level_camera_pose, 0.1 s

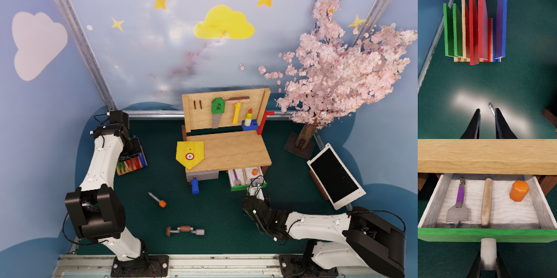R 182 816 373, -10 54 84, 99 -1 12, 16. L -311 699 483, -13 94 31, 91 -1 42, 18. Camera 897, 1 77 63, 100 -1 0
R546704343490554584599499512016 L422675371487594531591499542018

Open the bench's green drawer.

R546703340489553584599500512008
